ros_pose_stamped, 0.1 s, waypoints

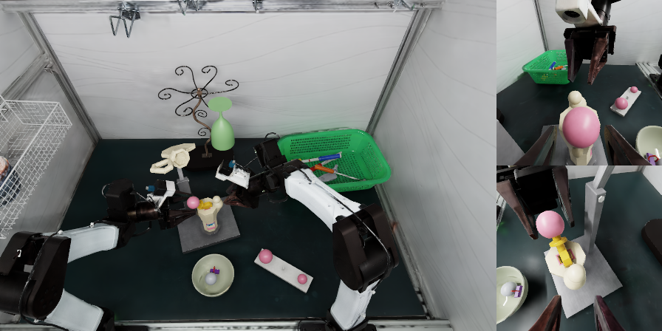R 334 -12 185, 9 78 -62, 99 -13 -3, 35. L 310 99 179, 24 -96 -12, -97 -24 -2, 53. Camera -140 -65 878, 65 0 -76, -1 -100 0
right_pose: {position: {x: 0.3345, y: -0.0121, z: 0.1849}, orientation: {x: -0.682, y: -0.587, z: -0.320, w: 0.298}}
right_gripper: {position: 0.0347}
left_pose: {position: {x: 0.3099, y: 0.0993, z: 0.1789}, orientation: {x: 0.584, y: -0.468, z: 0.527, w: 0.402}}
left_gripper: {position: 0.0533}

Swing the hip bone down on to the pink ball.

right_pose: {position: {x: 0.3334, y: -0.0119, z: 0.1847}, orientation: {x: -0.681, y: -0.587, z: -0.320, w: 0.300}}
right_gripper: {position: 0.0344}
left_pose: {position: {x: 0.2969, y: 0.1204, z: 0.1879}, orientation: {x: 0.571, y: -0.475, z: 0.540, w: 0.395}}
left_gripper: {position: 0.0539}
